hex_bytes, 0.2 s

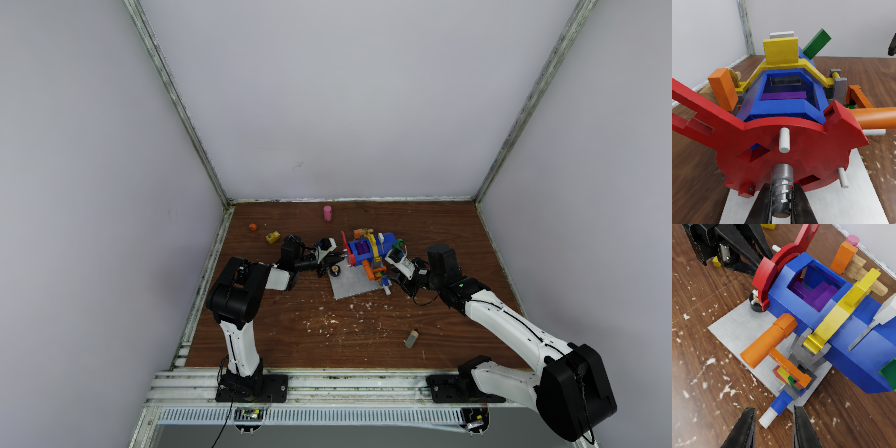R 164 748 418, -62 60 50, 56 -11 82, 26. L -1 796 513, 93 21 31, 29 9 -95, 15. Camera 910, -1 77 64, 100 2 0

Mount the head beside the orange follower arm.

800800800800800800B997FF808820800800800FFF
